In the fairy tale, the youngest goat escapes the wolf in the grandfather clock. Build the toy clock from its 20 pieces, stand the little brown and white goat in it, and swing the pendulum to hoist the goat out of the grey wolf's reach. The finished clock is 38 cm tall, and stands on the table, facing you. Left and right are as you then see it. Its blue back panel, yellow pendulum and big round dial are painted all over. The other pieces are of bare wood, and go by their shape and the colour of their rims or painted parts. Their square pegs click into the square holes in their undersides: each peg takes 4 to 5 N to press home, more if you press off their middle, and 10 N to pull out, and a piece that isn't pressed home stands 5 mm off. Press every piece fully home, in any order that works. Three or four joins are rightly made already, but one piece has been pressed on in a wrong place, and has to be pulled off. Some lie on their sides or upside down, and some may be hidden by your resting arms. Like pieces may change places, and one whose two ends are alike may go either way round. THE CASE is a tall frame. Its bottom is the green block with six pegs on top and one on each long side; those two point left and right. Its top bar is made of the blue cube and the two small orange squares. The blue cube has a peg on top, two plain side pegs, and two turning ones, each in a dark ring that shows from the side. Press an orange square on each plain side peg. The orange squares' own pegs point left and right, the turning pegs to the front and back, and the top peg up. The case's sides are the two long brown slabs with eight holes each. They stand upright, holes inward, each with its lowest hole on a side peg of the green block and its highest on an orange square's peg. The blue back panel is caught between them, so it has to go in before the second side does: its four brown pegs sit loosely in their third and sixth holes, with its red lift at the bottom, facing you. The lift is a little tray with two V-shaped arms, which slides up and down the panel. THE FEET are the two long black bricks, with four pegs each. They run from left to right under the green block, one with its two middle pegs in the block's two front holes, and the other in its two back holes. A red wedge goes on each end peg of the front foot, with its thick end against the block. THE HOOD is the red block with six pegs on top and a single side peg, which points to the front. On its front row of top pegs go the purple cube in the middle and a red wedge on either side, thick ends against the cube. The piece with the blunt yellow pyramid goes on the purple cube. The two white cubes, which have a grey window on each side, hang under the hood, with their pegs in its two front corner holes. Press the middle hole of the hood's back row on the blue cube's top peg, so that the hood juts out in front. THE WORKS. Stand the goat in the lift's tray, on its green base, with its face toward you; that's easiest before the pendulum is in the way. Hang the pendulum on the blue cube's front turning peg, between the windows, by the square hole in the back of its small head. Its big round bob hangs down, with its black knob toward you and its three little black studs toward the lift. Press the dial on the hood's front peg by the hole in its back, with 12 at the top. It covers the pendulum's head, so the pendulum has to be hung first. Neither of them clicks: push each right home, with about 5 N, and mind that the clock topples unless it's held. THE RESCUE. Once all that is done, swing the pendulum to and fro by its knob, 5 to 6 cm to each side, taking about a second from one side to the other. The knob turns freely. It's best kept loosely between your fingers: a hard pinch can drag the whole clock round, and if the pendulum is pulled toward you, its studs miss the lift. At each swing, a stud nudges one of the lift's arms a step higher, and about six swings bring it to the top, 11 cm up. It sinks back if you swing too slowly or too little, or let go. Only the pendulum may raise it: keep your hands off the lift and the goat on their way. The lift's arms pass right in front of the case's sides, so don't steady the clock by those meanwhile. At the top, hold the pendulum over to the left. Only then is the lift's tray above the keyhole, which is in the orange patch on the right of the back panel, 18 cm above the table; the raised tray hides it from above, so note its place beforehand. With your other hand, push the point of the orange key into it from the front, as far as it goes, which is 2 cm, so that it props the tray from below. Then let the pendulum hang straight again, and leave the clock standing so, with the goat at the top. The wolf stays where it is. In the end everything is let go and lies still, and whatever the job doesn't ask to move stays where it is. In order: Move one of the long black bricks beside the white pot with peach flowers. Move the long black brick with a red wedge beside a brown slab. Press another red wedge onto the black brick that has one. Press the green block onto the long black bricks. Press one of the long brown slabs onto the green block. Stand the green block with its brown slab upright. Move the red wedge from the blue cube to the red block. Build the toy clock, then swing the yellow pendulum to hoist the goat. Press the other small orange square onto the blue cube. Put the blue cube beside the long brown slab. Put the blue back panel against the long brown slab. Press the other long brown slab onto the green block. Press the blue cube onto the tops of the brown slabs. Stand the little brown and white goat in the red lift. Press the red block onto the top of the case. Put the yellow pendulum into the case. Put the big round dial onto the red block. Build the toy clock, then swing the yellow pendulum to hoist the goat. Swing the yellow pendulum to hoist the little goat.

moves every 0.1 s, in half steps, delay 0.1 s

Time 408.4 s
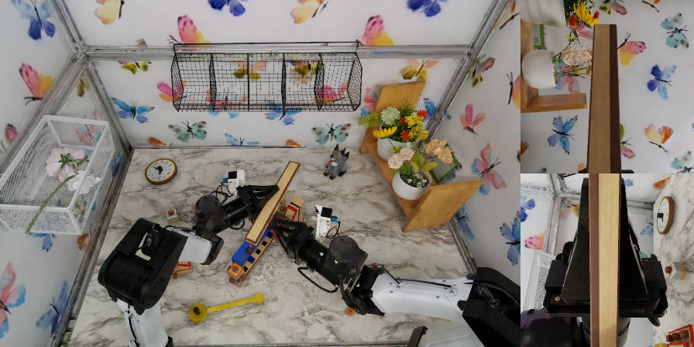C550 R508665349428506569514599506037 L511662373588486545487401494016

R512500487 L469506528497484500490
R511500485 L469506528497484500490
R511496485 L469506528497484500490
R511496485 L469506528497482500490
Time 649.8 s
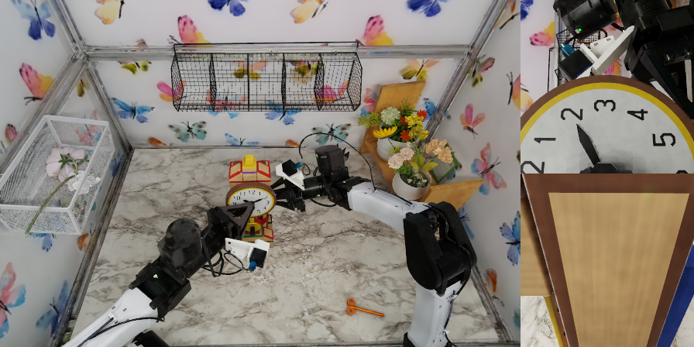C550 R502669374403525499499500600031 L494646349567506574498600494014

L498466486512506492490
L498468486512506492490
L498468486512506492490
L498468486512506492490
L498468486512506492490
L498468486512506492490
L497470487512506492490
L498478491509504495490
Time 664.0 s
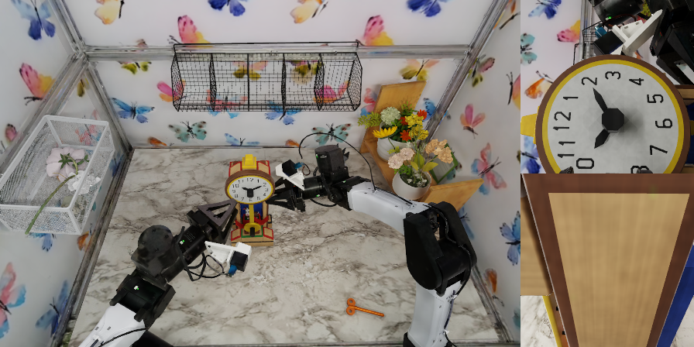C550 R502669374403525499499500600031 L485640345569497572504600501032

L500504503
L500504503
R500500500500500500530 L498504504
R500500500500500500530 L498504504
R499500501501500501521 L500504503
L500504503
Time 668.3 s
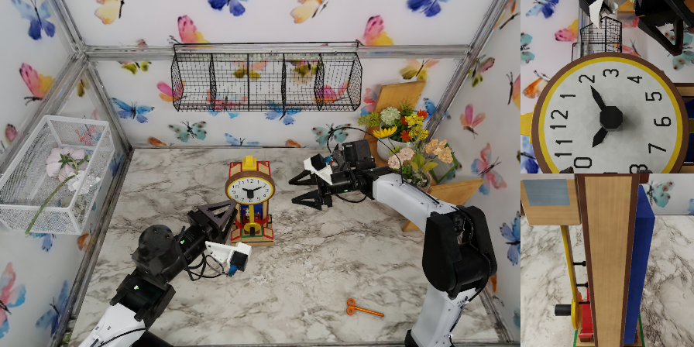C550 R519665374403525499499500600060 L485641346569498573503600501032

hold
R498530483491506484471 L494454500506502486500
R496562466481512469471 L487406501511504474500
R504594438471520446484 L477372507510506454500
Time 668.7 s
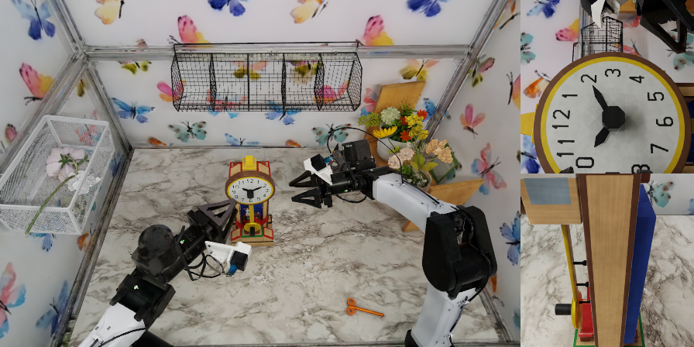C550 R520666374403526500500501600039 L485639346568496573504600501032

R511610410463526428500 L469358514506510441500
R533602393465528416500 L463410530481510437500
R556596389469528407500 L460462546455510438500
R579590387473526406500 L463510552437508441500
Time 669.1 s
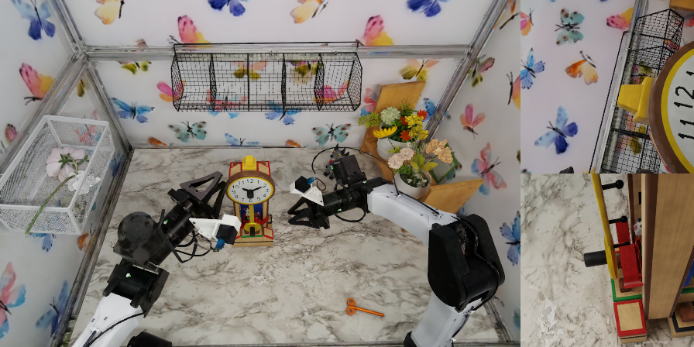C550 R519681361416554500509515598031 L478622351564480574529596501032

R593588382473524406500 L466536552430506445500
R609576379479520407500 L465552548427504448500
R618562379483516408500 L462562547422500449500
R630546384488512409500 L459560542424498447500
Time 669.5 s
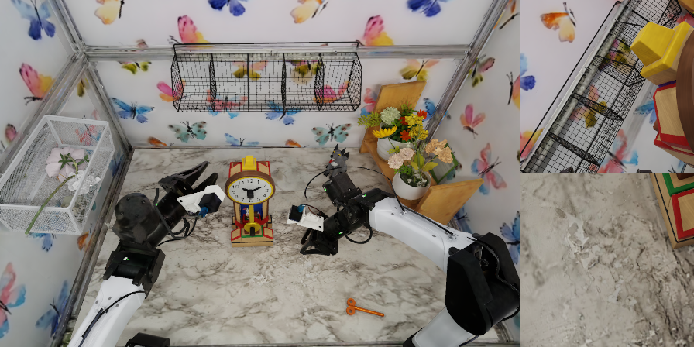C550 R529692344444583498523518596031 L471627361558490581552581473032

R638538388494508409500 L458558537427496448500
R651526395497506409500 L456560531427492445500
R657516400501502408500 L454562530427490445500
R642506419507500421500 L455558524430488442500
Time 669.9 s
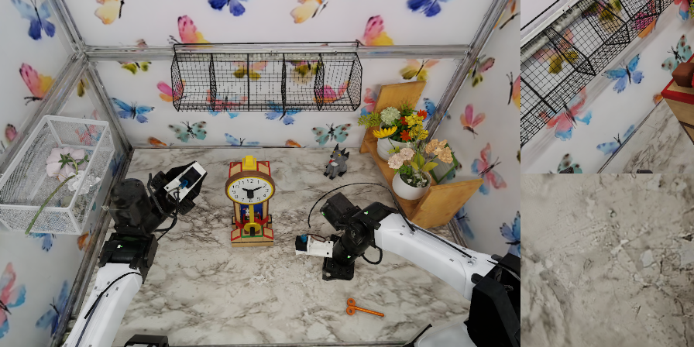C550 R544696329478598496529510595031 L463635369552505586572552454032

R622500432514498434500 L454558520433486442500
R589510453513498451500 L452552516437484441500
R566522468511500464500 L451546514440482441500
R557534476503502470500 L458534513449482446500
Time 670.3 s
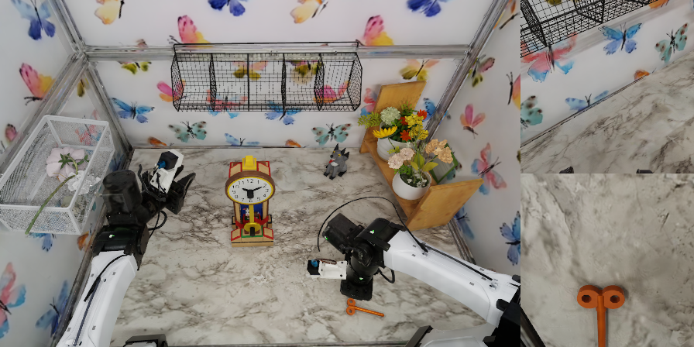C550 R556698319504600500526499596031 L454643373545520587586515452032

R552538478499504474500 L464526511459484451500
R540524488500504482500 L476518506471488461500
R530514495504504486500 L480510504479492470500
R523506498503502489500 L491504502488496481500
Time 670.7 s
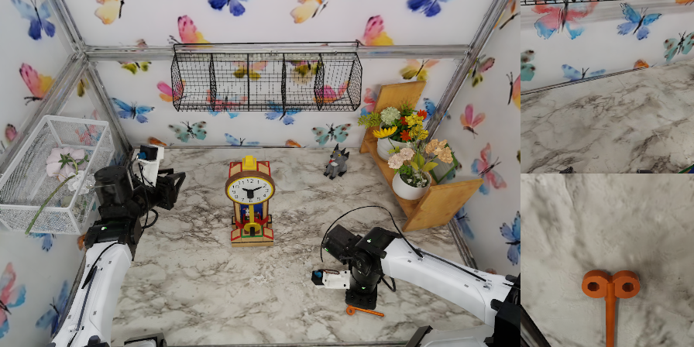C550 R561702316511599498526499596031 L447647375541528587591488461032

R523506496503502489500 L497500500494500487500
R523492490503502489500 L503496492496502493500
R524478484502502487500 L502494485
R525478486502502487500 L501494486
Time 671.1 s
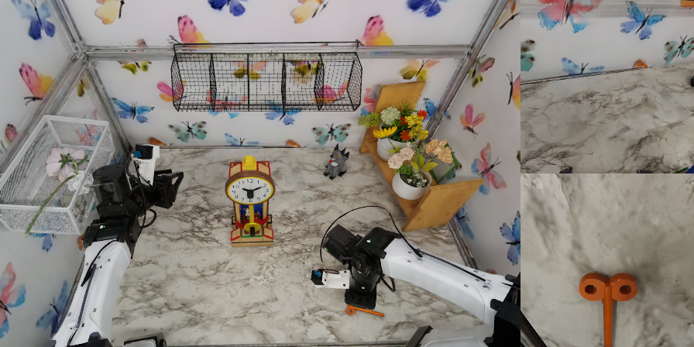C550 R561703316511599499527498596031 L446648375540529587591481464032

R525480489503502489500 L502490487
R523486493503502489500 L502488490
R523488493503502489500 L503490492
R522488494503502489500 L502490493
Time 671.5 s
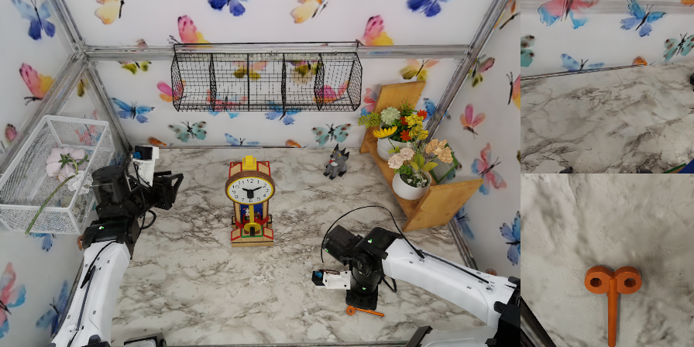C550 R561701316511599499527498596031 L446648375540530587591480464032

R522490494503502489500 L502488493
R520490496505502490500 L502488493
R520490496505502490500 L503488495
R520490496505500490500 L503488495
R520490496505500490500 L502488493
R520490496505500490500 L503488495
R520490496503500489500 L503488495
R520490496503500489500 L503488495
R520490496503502492500 L502488493
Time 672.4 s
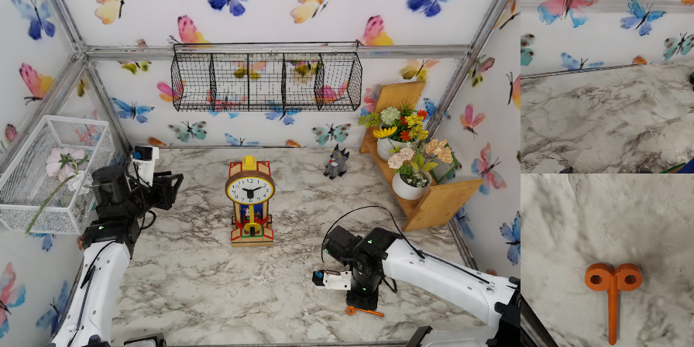C550 R561701315512599499527498596031 L446649375540530586591480464032

R517492498502502493500 L503488495
R514492498503502495500 L503488495
R514492498502502493500 L502490496
R514492498502502493500 L502490496
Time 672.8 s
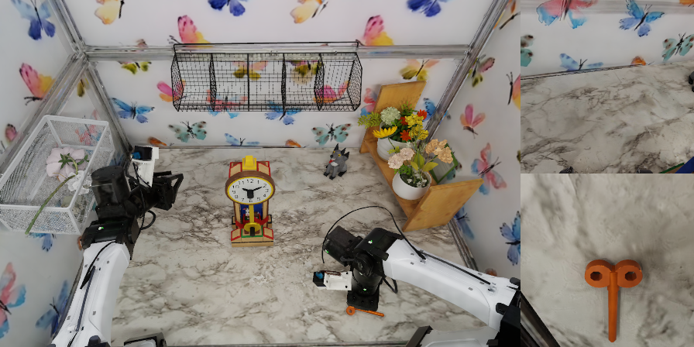C550 R562701315513599499527498596031 L446648374541530586591480464032

R514492498502502493500 L502490496
R514492498502502493500 L502490496
R514494498502502493500 L502492496
R513494499 L502492496
R511496498 L500494497
R510496499 L501496499
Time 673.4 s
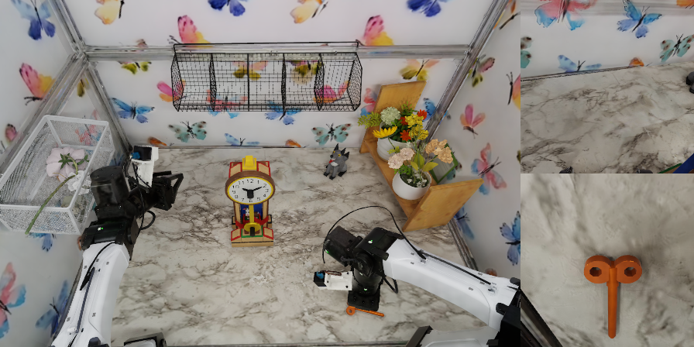C550 R562701315514599499527497596031 L446647374541529586591480463032

R510496499
R510496499
R510496499
R510496499
R507496499
R506496498
R504498499
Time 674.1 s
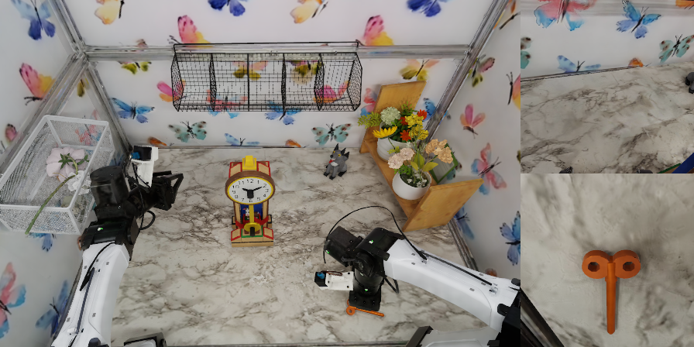C550 R563700315515599499527496596031 L446647374542529586591480463032

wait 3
R501508499
R503518500
R504536499
R507554496499498501500
R507562496
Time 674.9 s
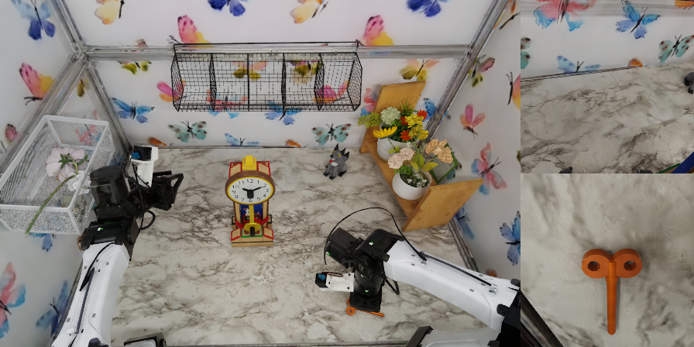C550 R564702314516599499527496596031 L446647374542529586591480463032

R504562502
R501560507
R501560507
R502554506
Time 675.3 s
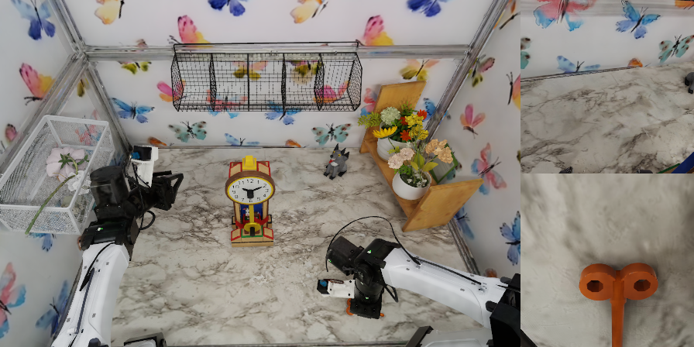C550 R566710313517599499528497596031 L446647374542529586591480463032

R502548506
R500538506
R500532503
R501524501
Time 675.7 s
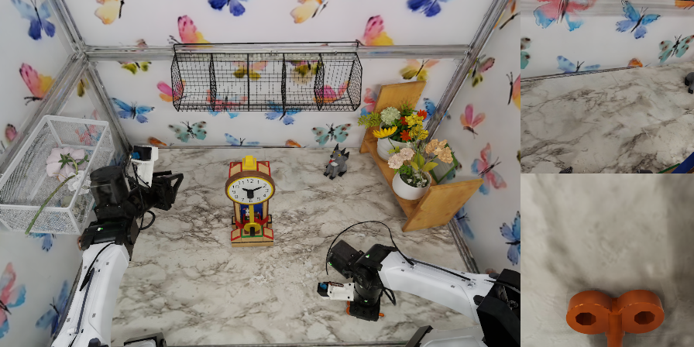C550 R567715314516599499528496596031 L446647374542529586591480463032

R503520500
R500514500
R499508501
R499508499
